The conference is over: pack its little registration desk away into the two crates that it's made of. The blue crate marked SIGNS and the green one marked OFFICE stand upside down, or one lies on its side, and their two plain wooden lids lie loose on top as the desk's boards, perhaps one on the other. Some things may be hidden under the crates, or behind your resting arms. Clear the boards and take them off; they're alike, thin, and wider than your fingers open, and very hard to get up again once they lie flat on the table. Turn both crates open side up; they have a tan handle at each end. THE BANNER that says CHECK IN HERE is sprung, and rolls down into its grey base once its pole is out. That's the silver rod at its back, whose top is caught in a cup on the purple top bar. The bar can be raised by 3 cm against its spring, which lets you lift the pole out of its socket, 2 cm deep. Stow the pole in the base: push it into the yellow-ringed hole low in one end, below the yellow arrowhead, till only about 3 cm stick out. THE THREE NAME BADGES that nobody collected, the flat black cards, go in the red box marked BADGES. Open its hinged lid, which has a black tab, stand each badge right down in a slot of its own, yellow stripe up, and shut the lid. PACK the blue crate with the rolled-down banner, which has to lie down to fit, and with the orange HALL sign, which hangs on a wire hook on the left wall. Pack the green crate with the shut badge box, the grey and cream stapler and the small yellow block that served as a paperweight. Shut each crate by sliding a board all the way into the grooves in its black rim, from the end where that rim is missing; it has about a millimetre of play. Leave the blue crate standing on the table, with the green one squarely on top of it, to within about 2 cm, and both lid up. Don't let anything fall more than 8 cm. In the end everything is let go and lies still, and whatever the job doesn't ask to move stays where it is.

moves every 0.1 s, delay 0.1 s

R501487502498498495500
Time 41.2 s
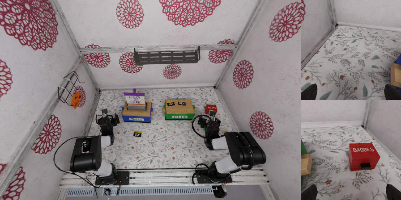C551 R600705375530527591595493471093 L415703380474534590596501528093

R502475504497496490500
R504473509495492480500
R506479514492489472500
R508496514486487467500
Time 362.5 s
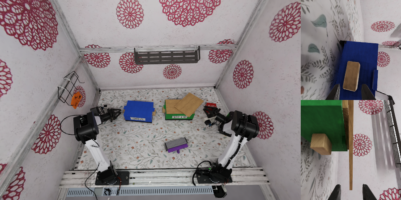C551 R597702393431501573501400501030 L435715398579524556519403515032

L516502518
L502498513502496500500
L496499508501496500500
L495500506501496501500
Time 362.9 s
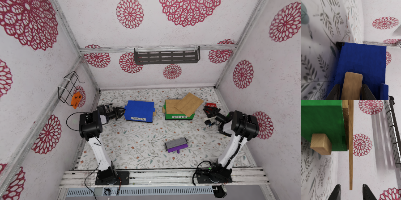C551 R597702393431501573501400501030 L442716401580523555518403514032

L495500505501497501500
L496500504501497501500
L496500504500497501500
L496500503500497501500
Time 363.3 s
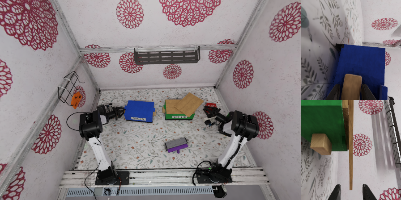C551 R597702393431501573501400501030 L441716401580523556518403514032

L496501503
L496501503
L496501503
L496501503
L496501503
L497500502
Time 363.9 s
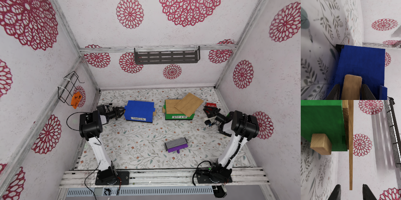C551 R597702393431501573501400501030 L441716402579524556519403514032

L497500501
L498500500
hold
hold
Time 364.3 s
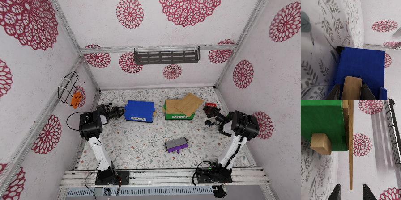C551 R597702393431501573501400501030 L441716402578524557519403515032

L502497501503499499500
L506494502505499497500
L509492502507499496500
L512492501507499496500
L513489502509499496500
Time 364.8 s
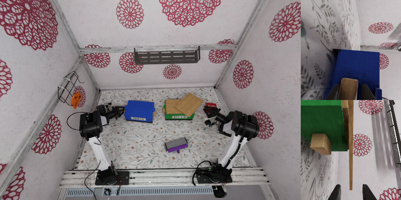C551 R597702393431501573501400501030 L441714403577519561516402510032

L515486503510499496500
L512488502508500497500
L508491501505500498500
L505494500503500499500
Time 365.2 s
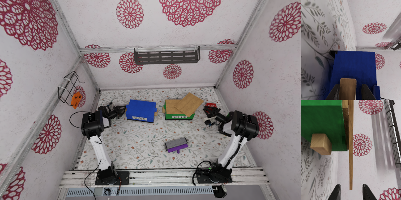C551 R597702393431501573501400501030 L443712405577512562513401504032

L504497499
L504499498501501500468
L505500498501501500468
L505500497501501500479
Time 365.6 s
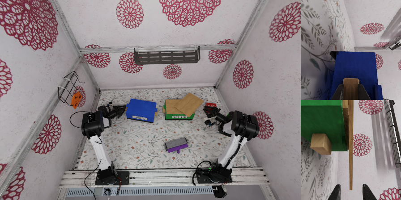C551 R597702393431501573501400501030 L443711405577511563512401503022

L505500497501501500479
L505501497501501500479
L505489497
L505478497
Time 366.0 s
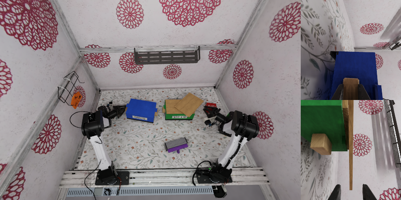C551 R597702393431501573501400501030 L443711405577511563512401503022

L505467497
L505455497
L505448497
L505448497
